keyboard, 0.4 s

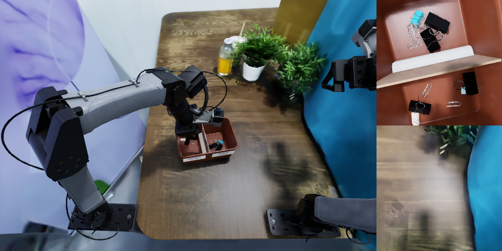R 374 345 337, 2 87 49, 100 0 -3, 92. L -2 544 327, 30 95 -3, -6 -1 -100, 40. Camera 667, -4 84 55, 100 4 0

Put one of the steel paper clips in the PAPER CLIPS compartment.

L> d1
